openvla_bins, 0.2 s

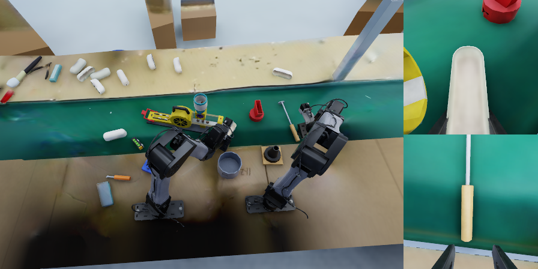R 469 -14 1055, -1 13 99, 97 -22 4, 42. L 114 7 1101, 45 -25 86, 83 48 -29, 35. Camera 982, -2 -48 -88

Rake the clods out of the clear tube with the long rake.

128 128 128 128 128 128 114 129 128 126 128 129 128 0
